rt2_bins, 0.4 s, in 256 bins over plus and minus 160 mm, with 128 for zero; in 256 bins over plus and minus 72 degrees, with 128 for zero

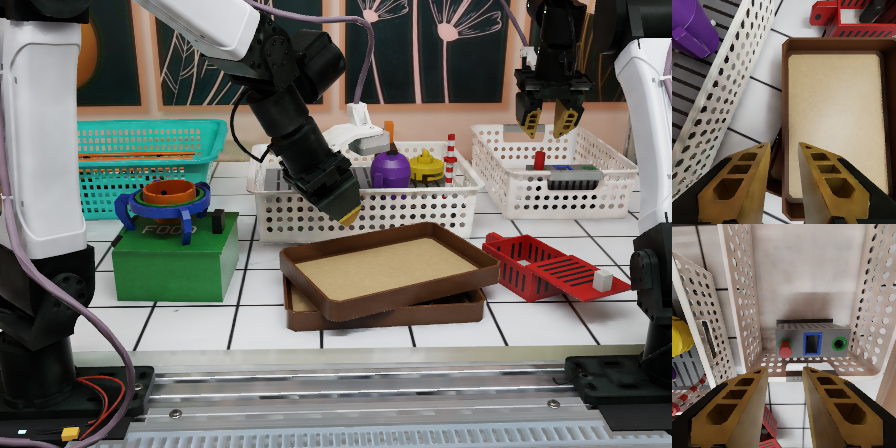R 474 -313 135, 17 0 -98, -3 -100 0, 32. L 268 9 83, 20 -45 -87, -92 -39 0, 24. Camera -572 51 403, 93 -4 -37, -4 -100 0

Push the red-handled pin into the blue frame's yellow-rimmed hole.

0 133 130 110 128 128 128 168 128 129 127 129 128 128 191
